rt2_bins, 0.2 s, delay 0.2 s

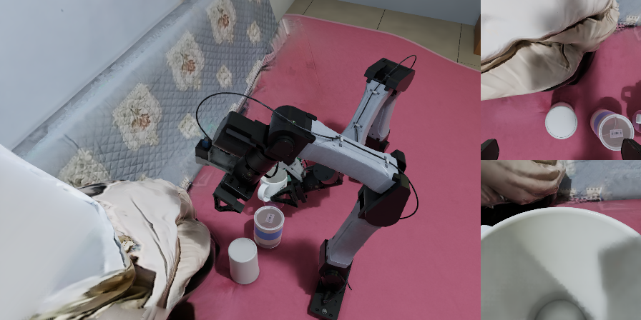R 231 71 124, 85 31 -43, 25 -95 -19, 71. L 275 301 357, 46 1 -89, 2 -100 0, 92. Camera 31 801 1047, 27 -63 -73, -92 -40 0

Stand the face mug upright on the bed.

0 128 127 123 129 128 128 171 128 128 128 128 128 128 0
